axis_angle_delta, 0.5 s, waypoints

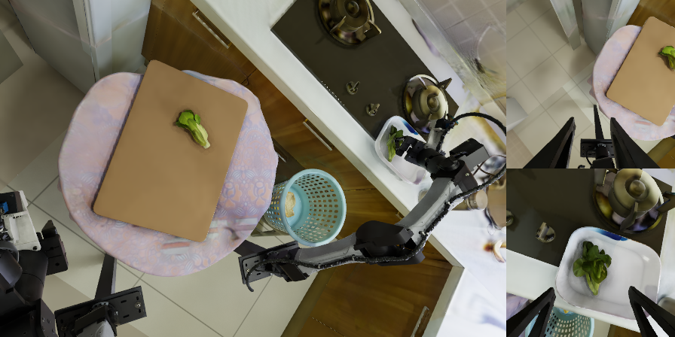R 291 -688 225, 41 -36 -84, -49 -86 13, 93. L 275 297 313, 45 -1 -89, 0 -100 1, 46. Camera 324 150 969, -2 -38 -92, -17 -91 38

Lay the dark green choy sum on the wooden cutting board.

right position: 1.7 -1.9 -5.3; rotation: -0.84 0.54 0.02 6.2; gripper: 9.3
left rotation: 0.63 0.57 0.53 0.1; gripper: 4.6
